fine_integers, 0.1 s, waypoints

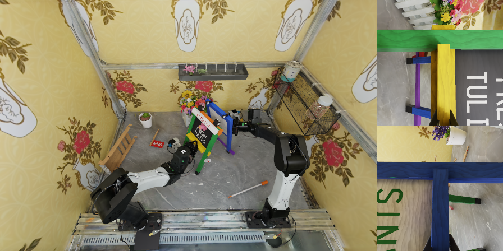R 436 -123 199, 14 98 -16, 11 -18 -98, 14. L 331 35 193, 88 -42 -24, 15 -24 96, 10. Camera -140 64 889, 65 0 -76, -1 -100 -1
43586,-12344,19929,-17352,74,-2098,1400,33131,3494,19308,16883,8902,8931,970

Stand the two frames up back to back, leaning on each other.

43662,-12282,19533,-17439,-63,-2248,0,33131,3494,19308,17001,8944,8946,0
